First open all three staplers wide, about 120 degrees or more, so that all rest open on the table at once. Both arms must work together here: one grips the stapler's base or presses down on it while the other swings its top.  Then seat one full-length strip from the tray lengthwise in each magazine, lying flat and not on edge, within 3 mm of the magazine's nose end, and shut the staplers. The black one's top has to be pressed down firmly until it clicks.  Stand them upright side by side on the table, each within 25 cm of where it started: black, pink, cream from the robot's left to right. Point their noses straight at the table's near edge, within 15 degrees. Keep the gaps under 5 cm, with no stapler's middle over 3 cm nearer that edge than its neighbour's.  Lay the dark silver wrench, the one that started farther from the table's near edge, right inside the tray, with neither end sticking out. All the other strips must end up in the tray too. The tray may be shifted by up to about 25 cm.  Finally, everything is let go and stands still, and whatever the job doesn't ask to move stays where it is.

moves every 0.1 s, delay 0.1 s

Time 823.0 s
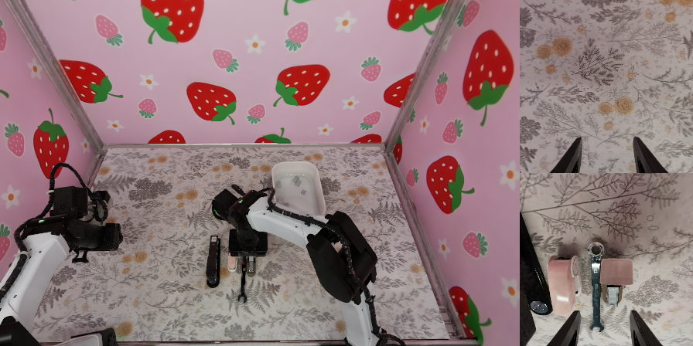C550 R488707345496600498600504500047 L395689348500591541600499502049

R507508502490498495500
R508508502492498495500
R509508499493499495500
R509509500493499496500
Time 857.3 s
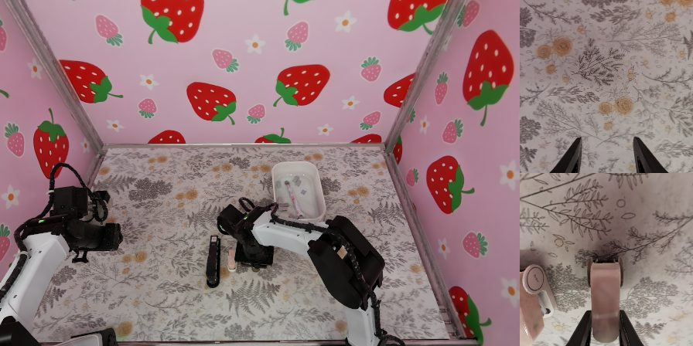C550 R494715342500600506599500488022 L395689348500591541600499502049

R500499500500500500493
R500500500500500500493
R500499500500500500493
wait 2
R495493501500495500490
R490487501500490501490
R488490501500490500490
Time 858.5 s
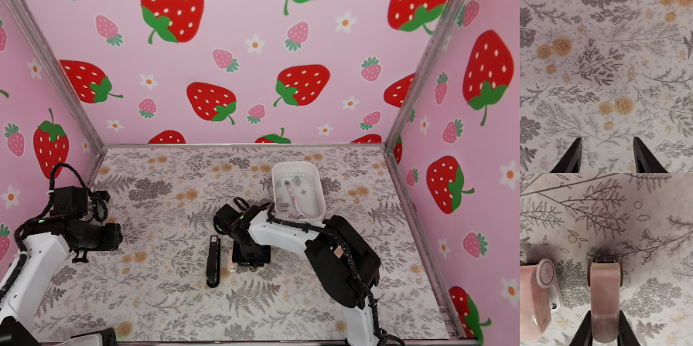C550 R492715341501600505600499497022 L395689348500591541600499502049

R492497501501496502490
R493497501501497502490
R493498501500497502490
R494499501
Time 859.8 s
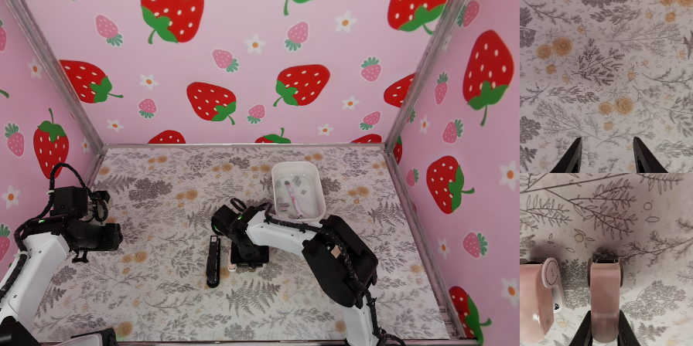C550 R491715342501600506600499500022 L395689348500591541600499502049

R498500499
R499500499499500501504
hold
R498499499499500501490
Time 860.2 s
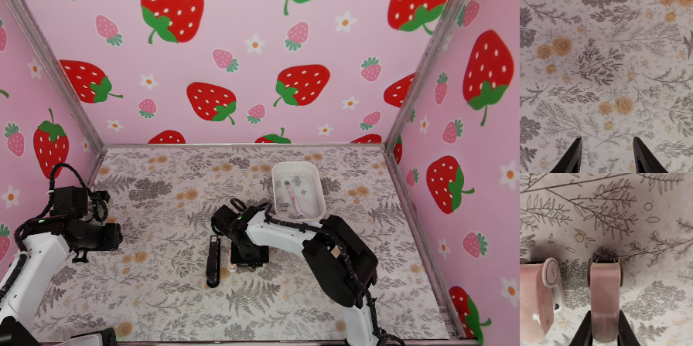C550 R491715342501600506600499500022 L395689348500591541600499502049

hold
hold
hold
R500500500500500500504
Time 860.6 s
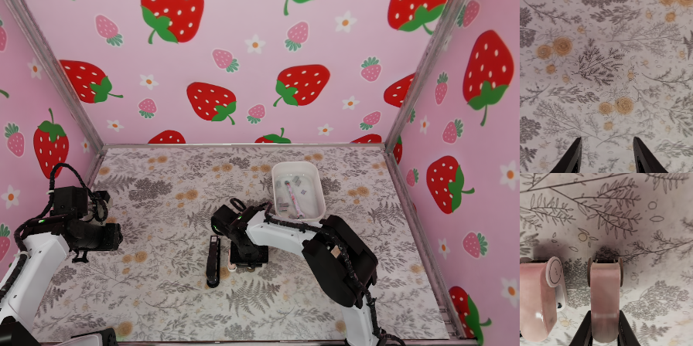C550 R490715341500600505600500500022 L395689348500591541600499502049

hold
R501500501501500500490
R501500500501500500518
R501500500501500500518
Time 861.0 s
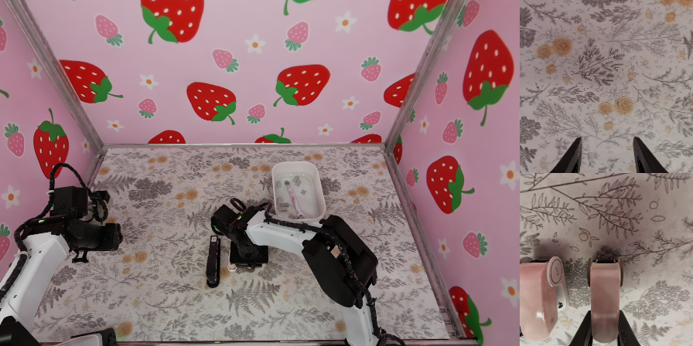C550 R490715341500600505600500500026 L395689348500591541600499502049

R502500500500500499513
R503500500
R503500500
R503499500
R503499500
R503499500
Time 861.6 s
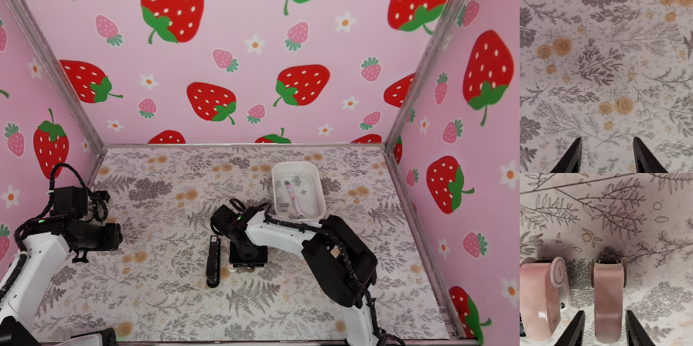C550 R489715341499600505600501500039 L395689348500591541600499502049

R511478493497500495500
R518456487494500492500
R508436499500497497500
R496425512507494504500
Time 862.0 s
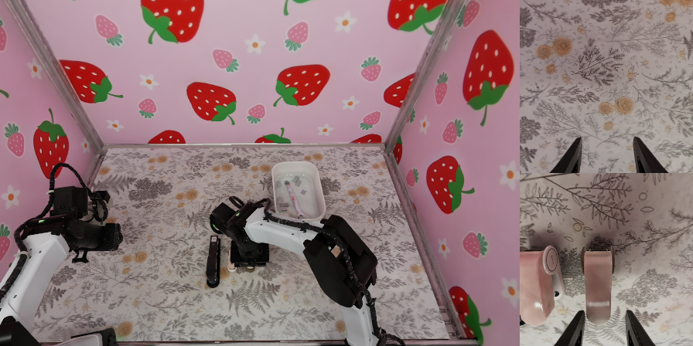C550 R491708340504600501600496501039 L395689348500591541600499502049

R502436514513488507505
R512451512516484507505
R529470505517481505500
R537483504518479504500
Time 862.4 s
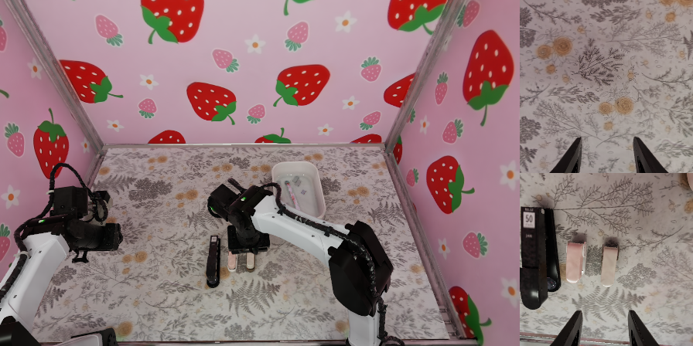C550 R491693343496599511599502513044 L395689348500591541600499502049

R541490503518479504500
R535490505518480505500
R523490507516484505500
R518491508514488505500
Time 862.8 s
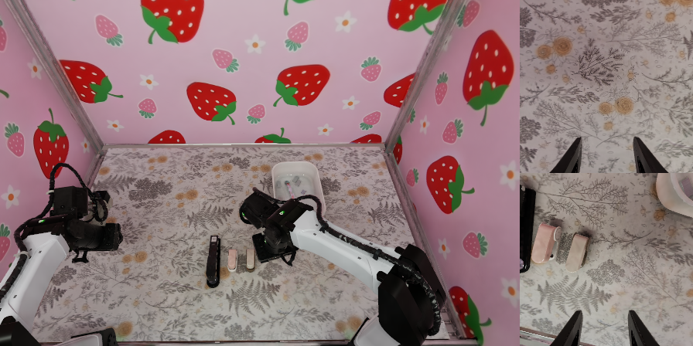C550 R506691340491597521595502531044 L395689348500591541600499502049

R515493507511491504500
R516496505510494504500
R513494505509495504500
R509494504508496504500
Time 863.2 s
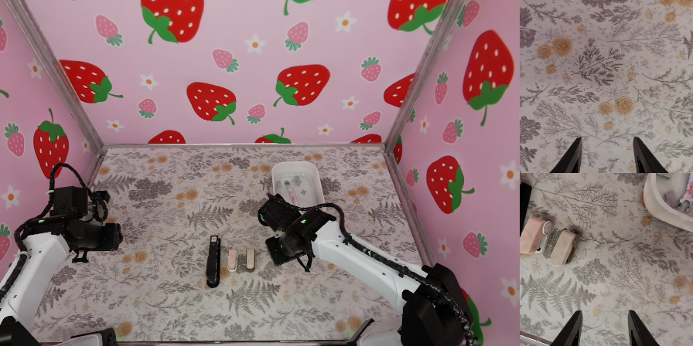C550 R512691340488596527592500539044 L395689348500591541600499502049

R506494504507497504500
R505495504506497504500
R502496504505498504500
R502495504505499505500
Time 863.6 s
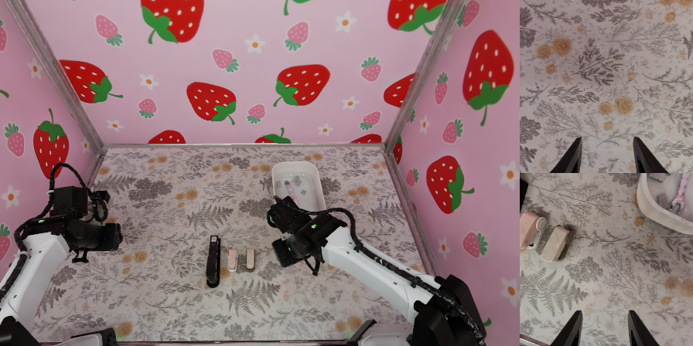C550 R516691340487595530591499542044 L395689348500591541600499502049

R503496503505499505500
R504496502505499505500
R502495502505499505500
R498495503505499505500
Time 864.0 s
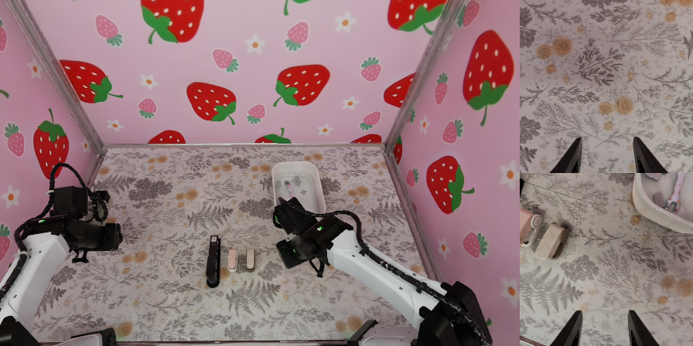C550 R518691340486594531590499543044 L395689348500591541600499502049

R496495504504499504500
R496495504504500504500
R496495504504500504500
R496495504504500504500
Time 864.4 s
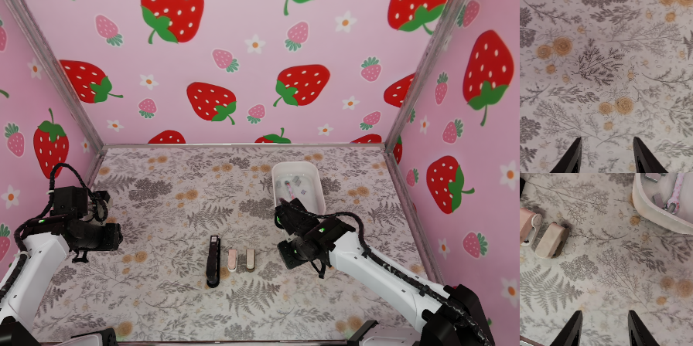C550 R518691340486594532590499543044 L395689348500591541600499502049

R497496503503500504500
R498497503502500503500
R499499502
hold
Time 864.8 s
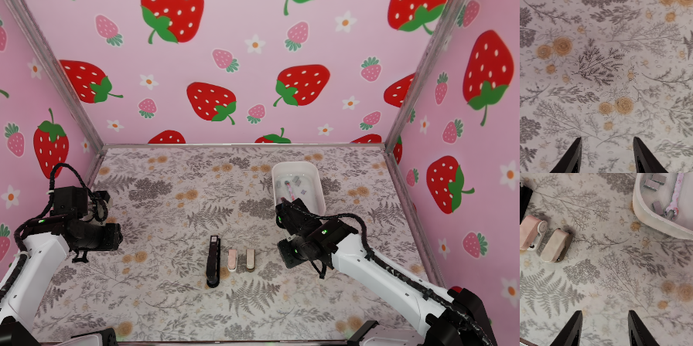C550 R517690341483592534590501543044 L395689348500591541600499502049

hold
hold
hold
hold
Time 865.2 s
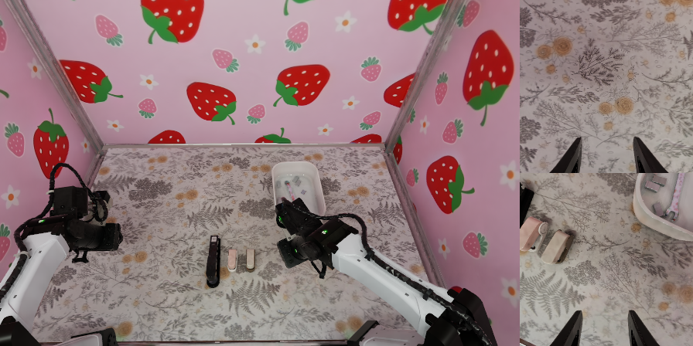C550 R517690341482592535590501544044 L395689348500591541600499502049

hold
hold
hold
hold
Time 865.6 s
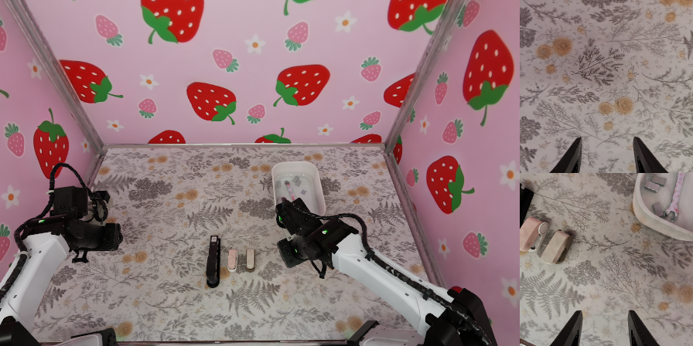C550 R517690341482592535590501544044 L395689348500591541600499502049

hold
hold
hold
hold
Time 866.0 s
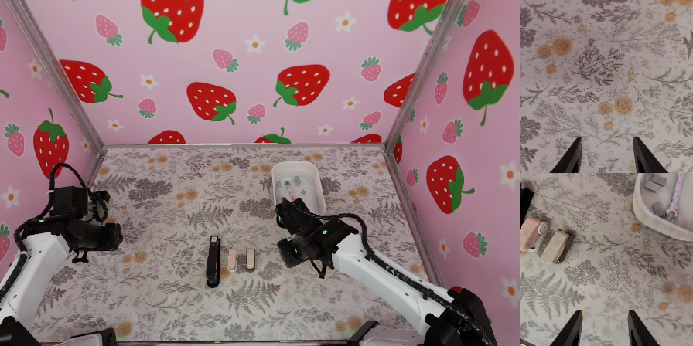C550 R517690341482592535590501544044 L395689348500591541600499502049

hold
hold
hold
hold
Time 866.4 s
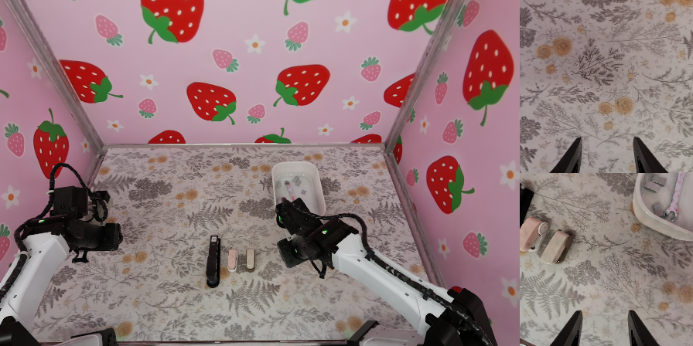C550 R517690341482592535590501544044 L395689348500591541600499502049

done
